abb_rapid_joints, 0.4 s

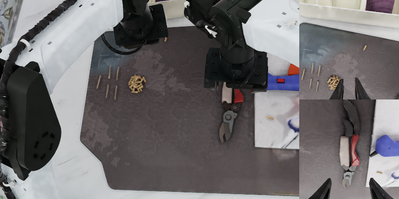R joints 42 125 108 -72 0 47, 314 -18 75, 1 1 -100, -8 -100 -1, 64. L joints -21 116 96 -56 -9 -32, 422 168 94, 28 6 -96, 19 -98 -1, 18. Camera 10 11 719, 39 20 -90, 7 -98 -18
T_ROB_R: MoveAbsJ [42.1,125.1,107.5,-71.9,-0.2,46.7], vmax, fine, tool0;
T_ROB_R: g_MoveTo 64.0;
T_ROB_L: MoveAbsJ [-21.5,116.1,95.7,-56.1,-9.1,-31.9], vmax, fine, tool0;
T_ROB_L: g_MoveTo 18.3;

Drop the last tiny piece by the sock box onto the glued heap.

T_ROB_R: g_MoveTo 64.6;
T_ROB_L: MoveAbsJ [-20.7,126.9,107.5,-56.8,-3.7,-15.0], vmax, fine, tool0;
T_ROB_L: g_MoveTo 21.6;
